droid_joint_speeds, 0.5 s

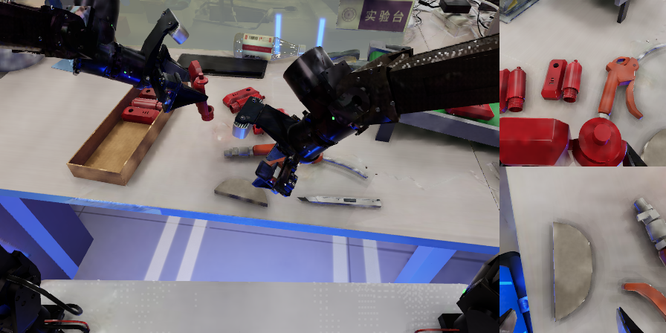R joints 42 86 51 -23 -14 -24, 238 -26 78, 20 54 -82, 94 -34 1, 66. L joints -11 90 62 -18 44 38, 366 100 162, 33 -78 -53, -92 -39 0, 68. Camera -143 -15 491, 69 3 -73, 2 -100 -2

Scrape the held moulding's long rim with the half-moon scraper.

[0.04, 0.42, -0.09, 0.50, -0.01, -0.02, 0.24, 0.00, 0.00, 0.00, 0.00, 0.00, 0.00, 0.68]
